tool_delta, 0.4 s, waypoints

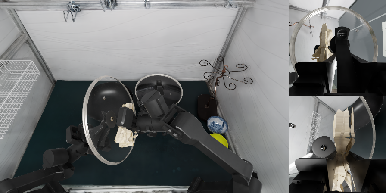R -72 539 324, -77 55 30, 62 77 17, 17. L -141 529 297, 76 -57 30, -55 -82 -17, 24. Camera 890, 0 76 65, 100 0 0

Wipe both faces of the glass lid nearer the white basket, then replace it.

R499527502495500500483 L499500500500500500476
